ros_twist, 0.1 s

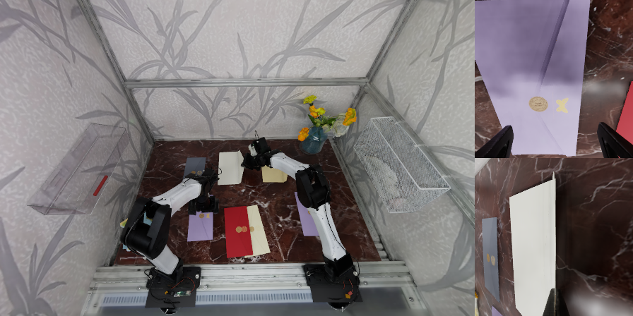R 519 22 41, 34 60 -72, 2 -77 -63, 1. L 248 202 48, -1 2 -100, 5 -100 -2, 84. Camera -120 60 886, 63 -1 -78, -2 -100 0

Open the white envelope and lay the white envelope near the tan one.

right_twist: {linear: {x: -0.001, y: 0.000, z: -0.030}, angular: {x: 0.00, y: 0.00, z: 0.00}}
right_gripper: {position: 0.000}
left_twist: {linear: {x: 0.030, y: -0.003, z: -0.073}, angular: {x: 0.01, y: 0.03, z: 0.09}}
left_gripper: {position: 0.085}
